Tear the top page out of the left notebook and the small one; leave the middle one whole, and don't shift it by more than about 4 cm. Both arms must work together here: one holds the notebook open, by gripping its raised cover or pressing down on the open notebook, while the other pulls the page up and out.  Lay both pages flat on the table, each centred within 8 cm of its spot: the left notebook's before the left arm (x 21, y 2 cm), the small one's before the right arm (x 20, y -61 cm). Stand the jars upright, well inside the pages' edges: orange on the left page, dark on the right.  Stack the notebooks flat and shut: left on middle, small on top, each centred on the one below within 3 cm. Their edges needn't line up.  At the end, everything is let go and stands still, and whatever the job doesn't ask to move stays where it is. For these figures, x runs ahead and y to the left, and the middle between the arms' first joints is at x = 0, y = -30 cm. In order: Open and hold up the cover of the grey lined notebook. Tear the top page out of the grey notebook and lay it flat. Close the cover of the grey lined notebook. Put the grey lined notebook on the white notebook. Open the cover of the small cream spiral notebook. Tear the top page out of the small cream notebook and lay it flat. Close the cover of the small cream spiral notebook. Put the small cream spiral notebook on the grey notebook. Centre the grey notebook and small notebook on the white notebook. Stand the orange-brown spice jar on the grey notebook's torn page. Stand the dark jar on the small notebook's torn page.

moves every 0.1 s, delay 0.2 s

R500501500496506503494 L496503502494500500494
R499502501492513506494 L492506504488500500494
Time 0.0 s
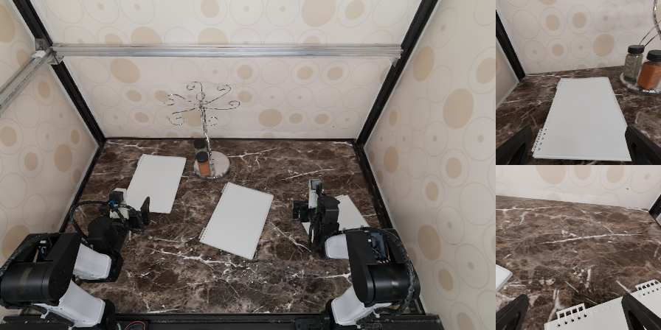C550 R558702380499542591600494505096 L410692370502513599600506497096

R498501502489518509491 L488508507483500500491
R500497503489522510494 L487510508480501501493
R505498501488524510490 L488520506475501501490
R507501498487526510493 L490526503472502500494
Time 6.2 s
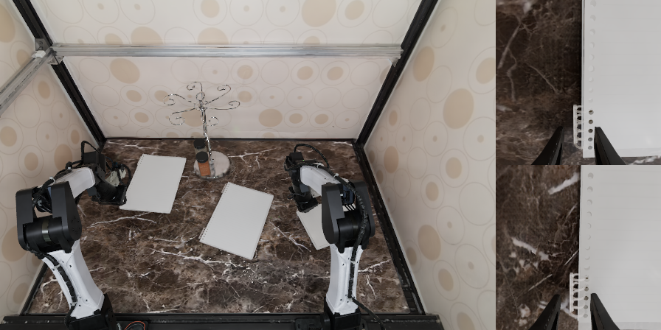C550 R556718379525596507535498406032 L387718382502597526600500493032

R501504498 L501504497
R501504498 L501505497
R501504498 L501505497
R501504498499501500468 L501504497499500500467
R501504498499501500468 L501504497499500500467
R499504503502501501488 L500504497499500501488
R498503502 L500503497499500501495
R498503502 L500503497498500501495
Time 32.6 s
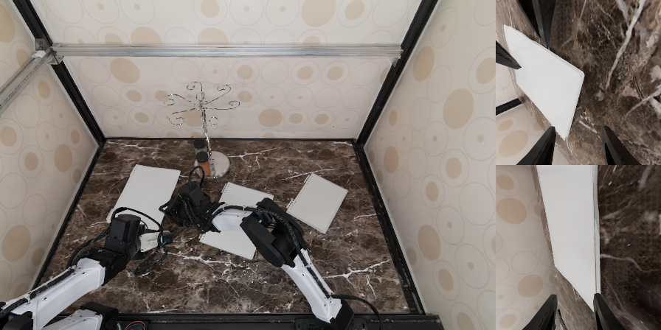C550 R431710368420552529550585484039 L417708347491574567510568427049

R502512499
R501505499
hold
hold
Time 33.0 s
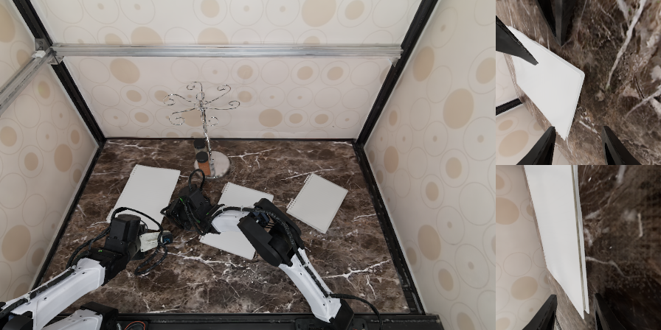C550 R432714367421554528551584482039 L417708347491574567510568427049

hold
hold
hold
R500502501
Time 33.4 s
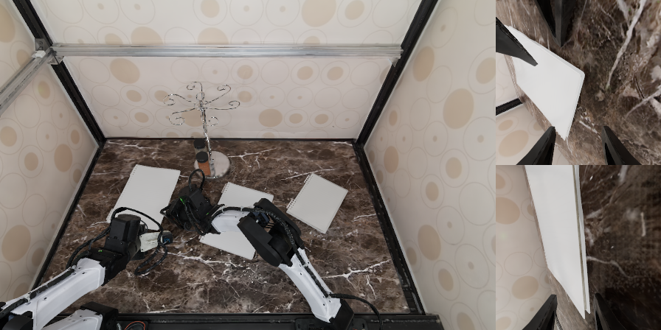C550 R432714367420554528551584482039 L417708347491574567510568427049

R499503503500499501500
R498504504
R496504505
R492502505
R488500505
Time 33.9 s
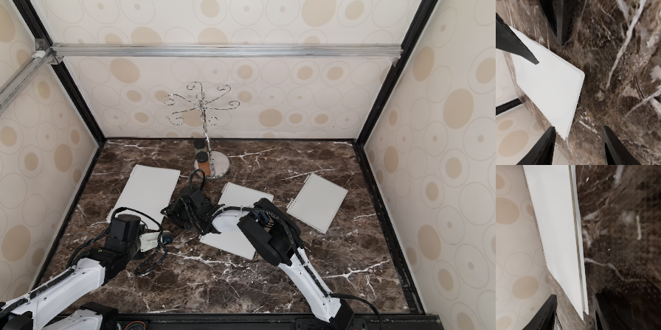C550 R432715368420554527550584482039 L417708347491574567510568427049

R487500504
R487501503
R488503502
R488505502
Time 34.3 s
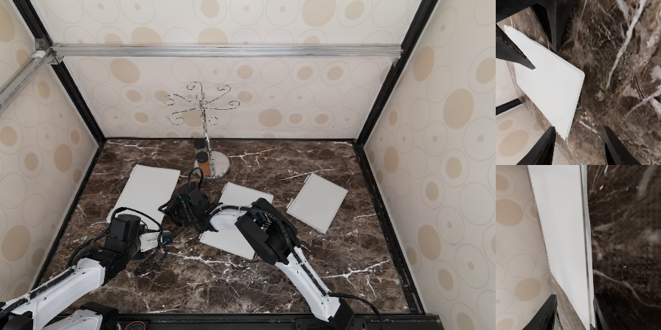C550 R428714371419551528548586483039 L417708347491574567510568427049

R491500500498500497500
R493493497498500497500
R492483496
R490474496
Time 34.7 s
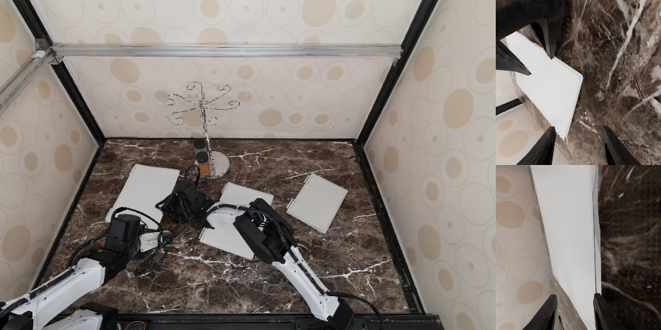C550 R426713373419552528549586482039 L417708347491574567510568427049

R485464496500500500500
R482457496501500502500
R480455496502500503500
R479455496502500503500
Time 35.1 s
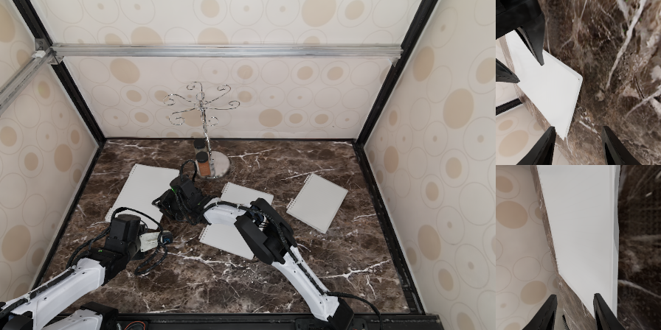C550 R423707373419551527548586482039 L417708347491574567510568427049

R477456497502500504500
R475461498501501504500
R474473498501501503500
R475488497500501502500
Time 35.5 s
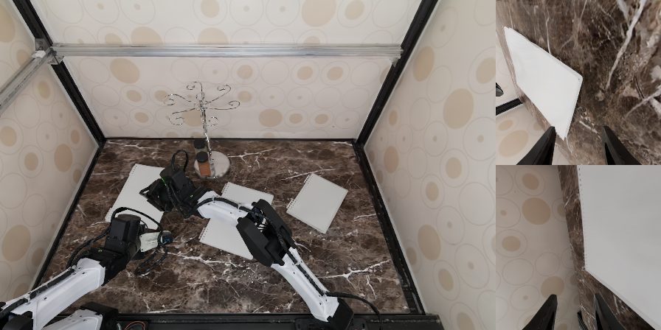C550 R415689374414543529540591486039 L417708347491574567510568427049

R476497496499501501500
R476498497499501501500
R483498497
R491500496
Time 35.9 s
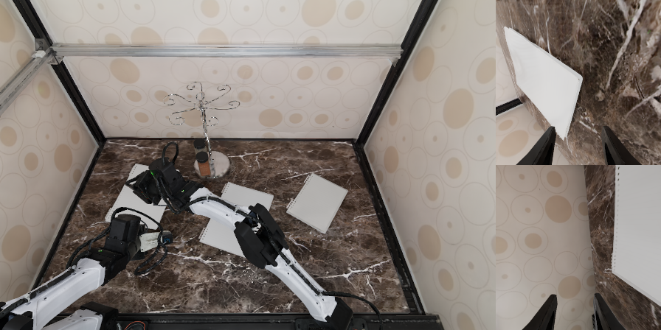C550 R407683375411536529534593488039 L417708347491574567510568427049

R498505495498502497500
R499505496499502497500
R498504496499501497500
R498504496
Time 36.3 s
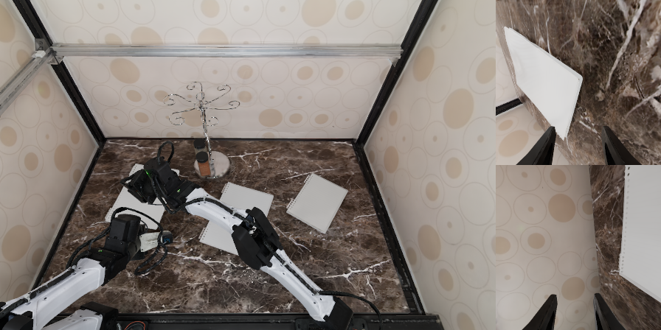C550 R405682375411535529533593487039 L417708347491574567510568427049

R498503496
R498503497
R499503498
hold
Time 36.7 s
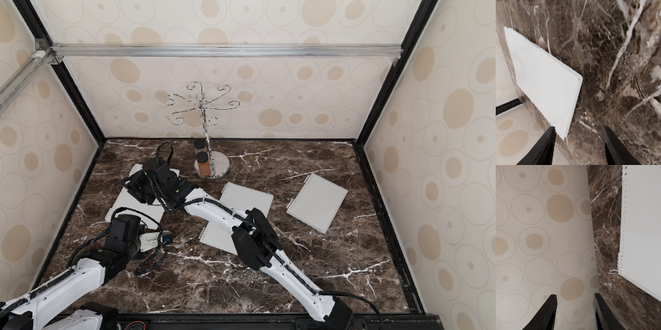C550 R404683374412538529535593487039 L417708347491574567510568427049

hold
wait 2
R510503501500500499500 L486499504
R520506501500499498500 L471499508500502500500
R528506500500498497500 L463498511
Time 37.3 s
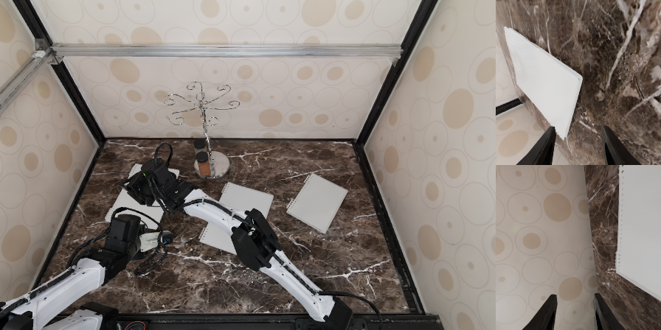C550 R404684374413539529536592486039 L416708347491574567510568427049

R530486500502497500500 L465498513500507501500
R531462505506496504500 L469497515500510500500
R529452505507496507500 L470493517502511500500
R528457503507495506500 L469487522504512500500
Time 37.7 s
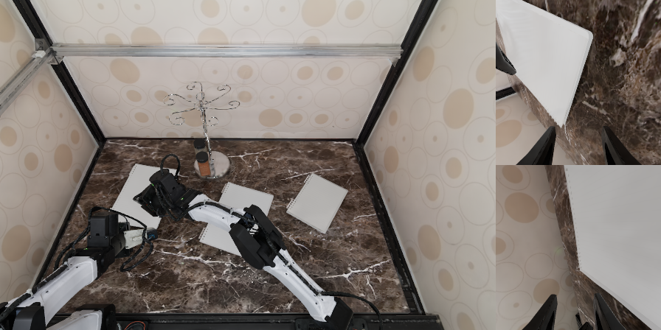C550 R414700372418552525548585479039 L401711348488576563514565425049

R528468500505494504500 L469485524505512501500
R528477497504494502500 L469487523504512501500
R530482497503494501500 L469488523504511501500
R532481497503494501500 L468490524504511501500
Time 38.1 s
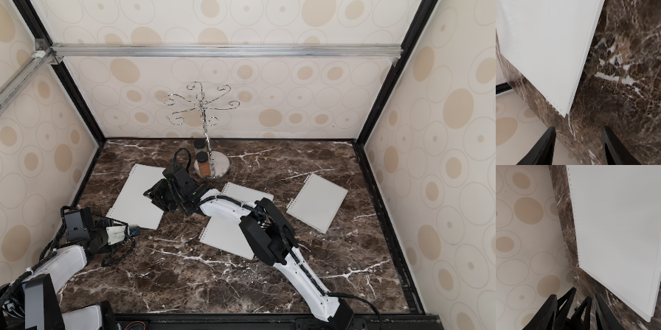C550 R423697373418552524548586481039 L388710352490576564513565425049

R529477498504494502500 L471491523504510501500
R529479498504494503500 L476493530504509501500
R530484497504494503500 L479495536503508500500
R523484496504495503500 L486495531503507500500
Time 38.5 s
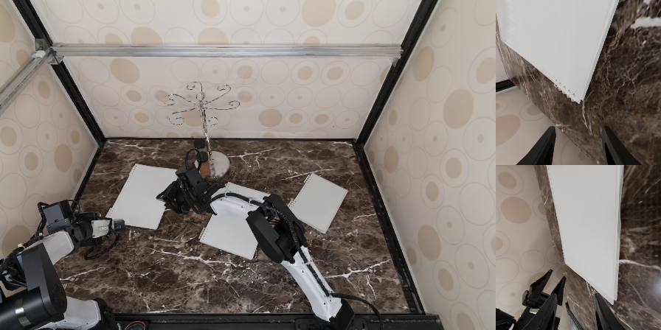C550 R432700373420556521553583481039 L376709358493576565510565425049

R520489495505495504500 L488497533503505500500
R518491495505495505500 L491499536503504500500
R519496494505496505500 L496504536502503500500
R518498496505497506500 L501508530502503500500
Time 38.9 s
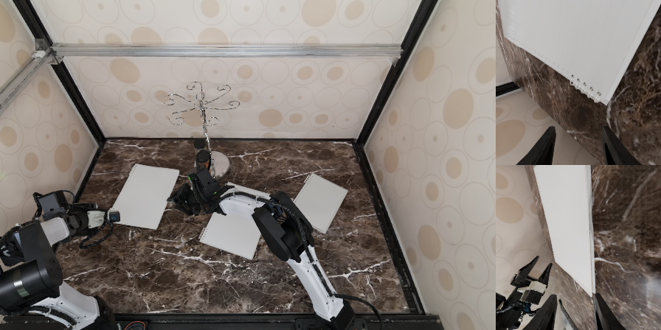C550 R440706372421558519555581481039 L371711368495575565508566425049

R512488499506497507500 L511506518
R505478501506497507500 L514504511
R499469502507497507500 L515500506
R499470501506497507500 L518501501
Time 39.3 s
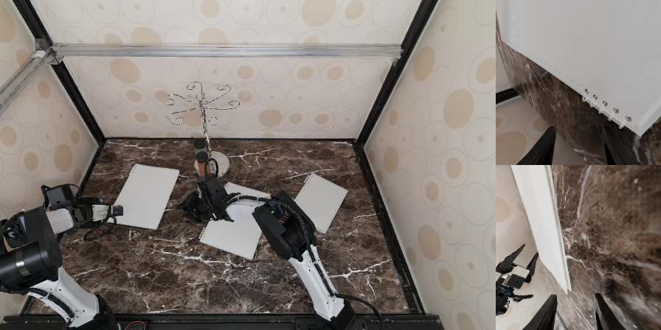C550 R445713370421559518556581481039 L373713375497575566505567426049

R500472500505498506500 L519501498
R500472500505498506500 L522500496
R501476500504498505500 L526501495
R501484501503499503500 L526502493
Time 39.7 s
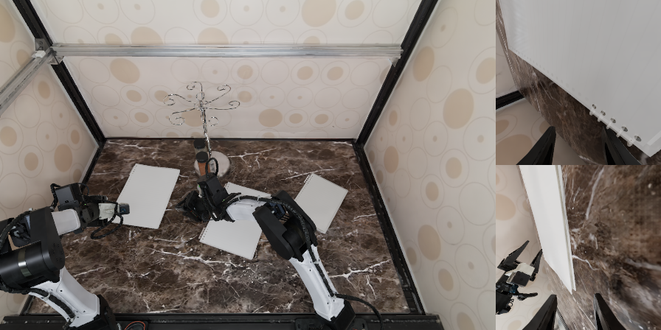C550 R444709370419556518554583484039 L378713376495573568504568427049

R502495500 L520504493497499498500
R502505499 L513506492497499497500
R500511498 L505496486497499497500
R499512499 L502486480496500497500
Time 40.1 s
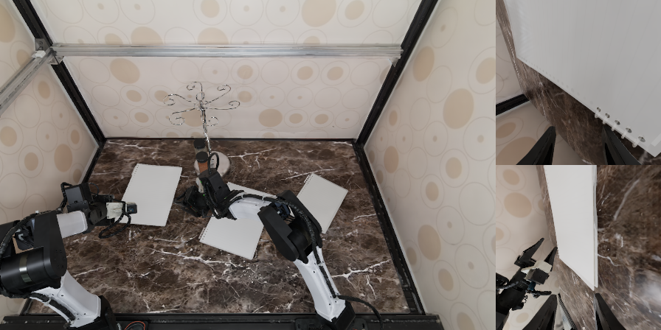C550 R444704371417552519550585488039 L383712376494572569504570428049

R498514500 L513485471496498498500
R497517500 L524487467498496498500
R497519500 L527496467497494498500
R496522500 L530501468496492498500
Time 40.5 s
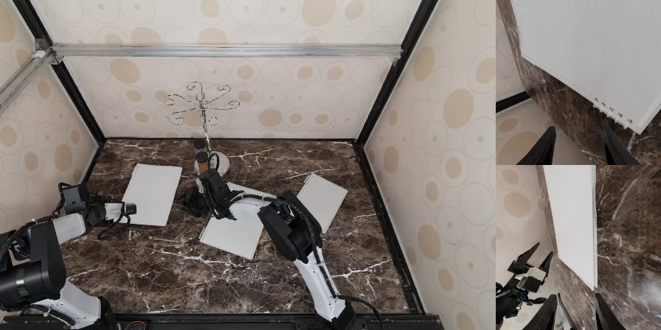C550 R444704371416551520550586488039 L385707370493572569506570428049

R496525500497500498500 L528500470497490499500
R496526500497500497500 L524499470498489499500
R495526500497500497500 L524499471498488500500
R493523501498500498500 L525500473498488500500
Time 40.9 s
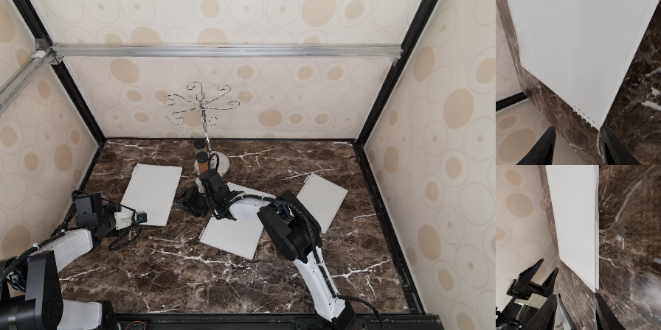C550 R444705372416551520550586488039 L397706361492573568509568428049

R493521502 L524502474497489500500
R492519503 L525504477497489500500
R492517503 L524505480498489501500
R491516503 L524506483498491501500
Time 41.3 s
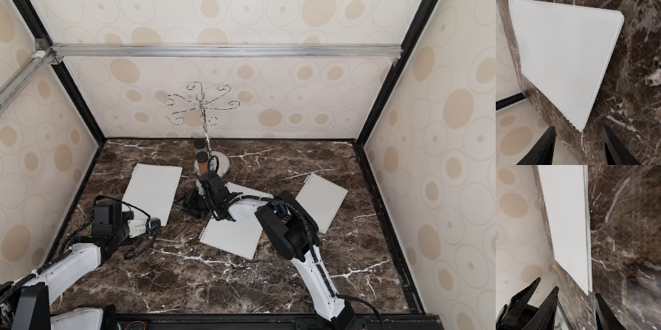C550 R444708372417552519550586488039 L409705355489573568513568428049

R492515502 L511504487499491501500
R492516501 L507502491499491501500
R492516501 L507502493499493501500
R492516501 L510503493499495502500
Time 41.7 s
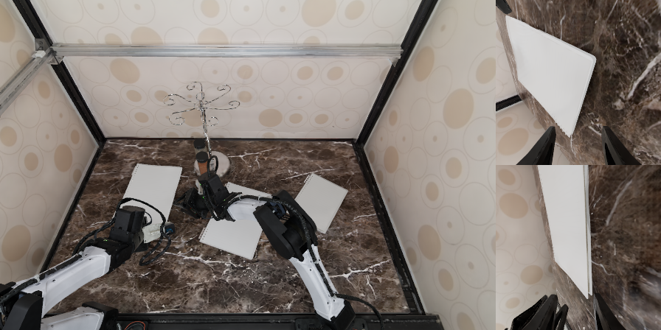C550 R443708372416551520550586488039 L417707352487574566517568428049

R492516500 L509502495499496502500
R492517499498501498500 L506500497500496502500
R492517499498501498500 L505498499500496501500
R492517499498501498500 L505497500501497501500
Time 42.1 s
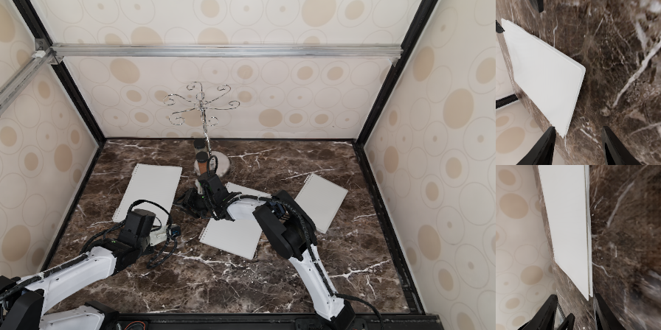C550 R443708373416551520550586488039 L422709349486575565517567427049

R492517500498501498500 L505496501501497501500
R492516500498501498500 L506495502501498502500
R493516500498501498500 L504495502501498502500
R495515499498501498500 L502494503501498501500
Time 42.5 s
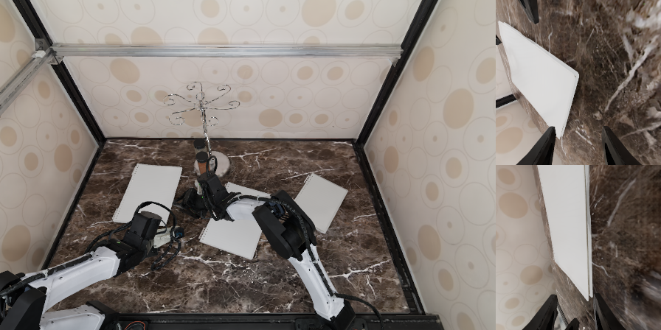C550 R442709373416551520550586489039 L424710348485575565518566427049

R498510499 L499494503501497501500
R499503502 L499493504
R500498503 L499493504
R500498502 L500494504
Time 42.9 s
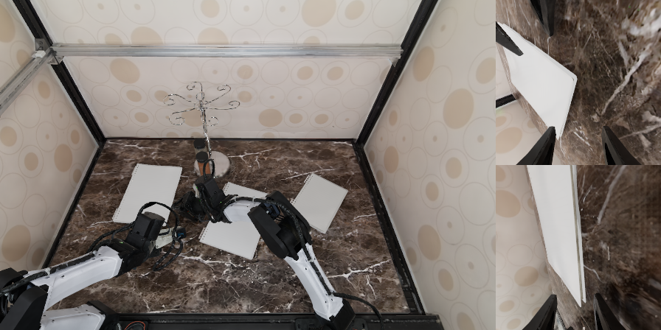C550 R440713372417553519551585487039 L425710348485575565519566428049

L499495502
L499498500
hold
hold
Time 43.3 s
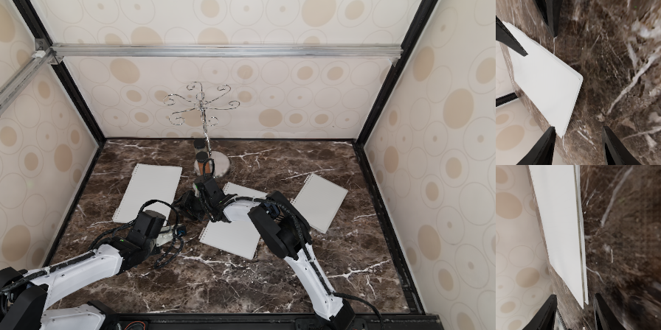C550 R440712372417552519551585487039 L425708349483574565519567428049

hold
hold
R497504501499503500500
R492507503499506500500
R488509504500507500500
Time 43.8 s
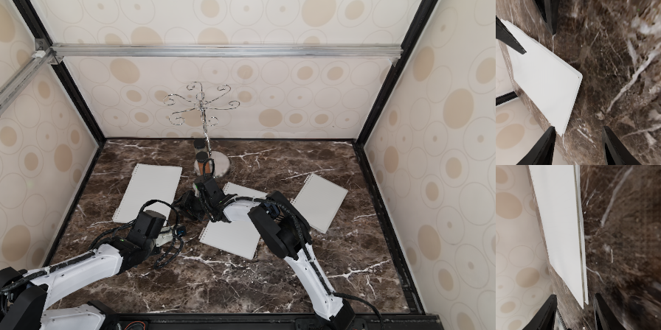C550 R440712373417553519551585486039 L425708349482574565519567428049

R485509504500507500500
R485506504501505501500
R487503506501504501500
R487503506
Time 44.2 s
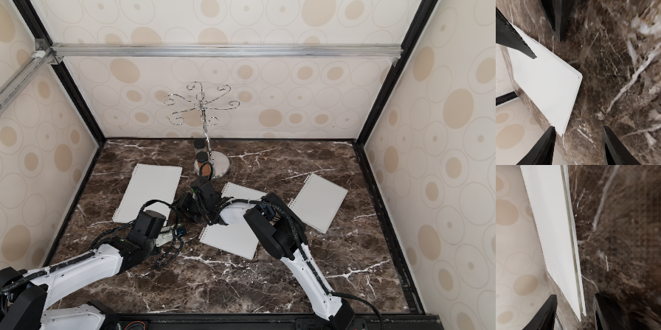C550 R437715373419553524550585483039 L425708349482574565519567428049

R486502506
R484502504
R484502503
R488497500
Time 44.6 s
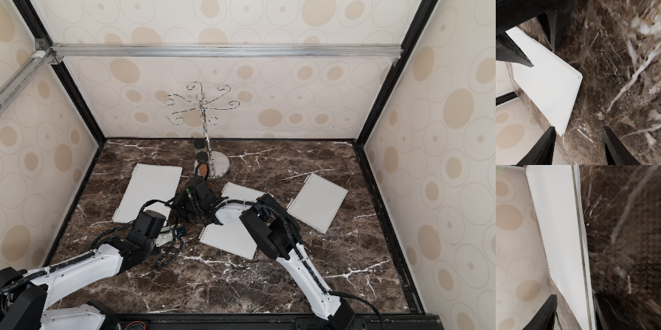C550 R432715376418551527549586483039 L425708349482574565519567428049

R493493498
R495484497
R493476497
R490466497
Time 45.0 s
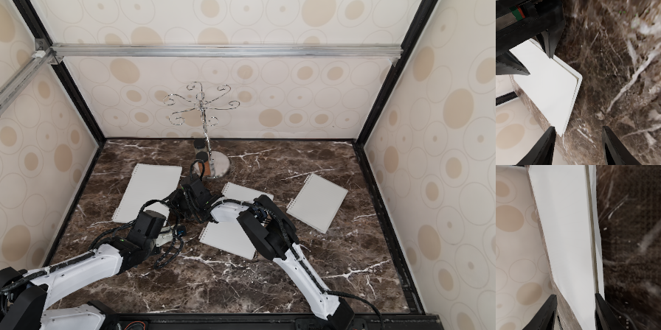C550 R430714377419553526550585482039 L425708349482574565519567428049

R487458498
R484452498
R483449498
R482452497501500502500
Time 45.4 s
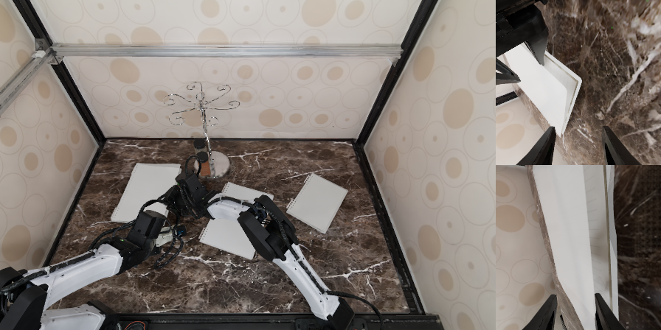C550 R426708378420554526551584482039 L425708349482574565519567428049

R482458497
R489474496
R495491496
R502510495497500497500
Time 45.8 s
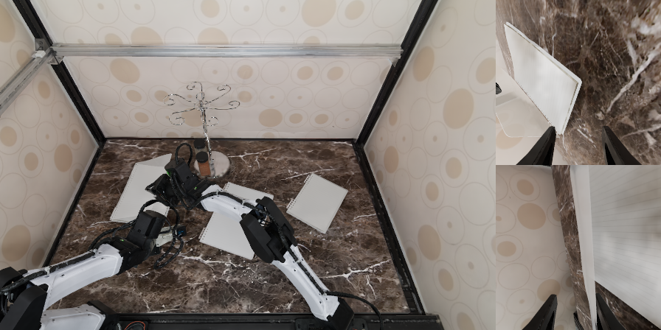C550 R419690378417548528546588485039 L425708349482574565519567428049

R503513496497500496500
R502511497498500497500
R502511497498500497500
R501509497
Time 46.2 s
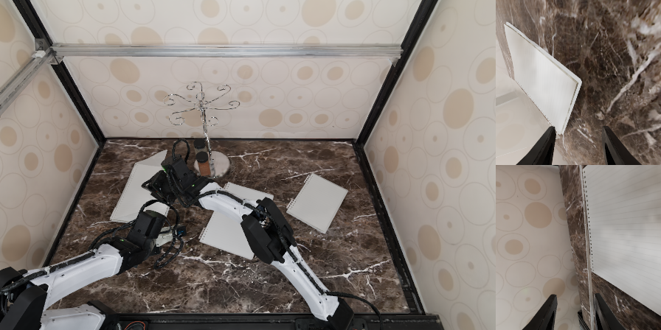C550 R420690378417550527547587484039 L425708349482574565519567428049

R501508498
R500507498
R500505498
R500503498
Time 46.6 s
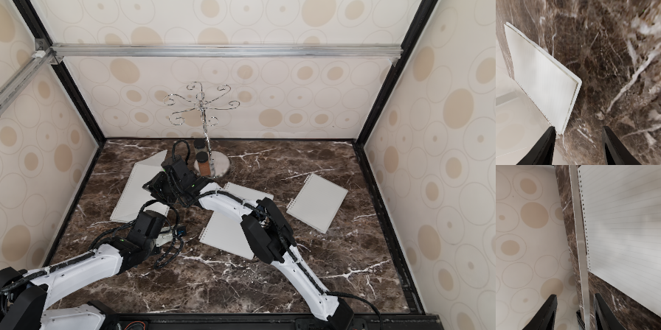C550 R420692378418551527548586483039 L425708349482574565519567428049

hold
hold
R500498501
R500498501
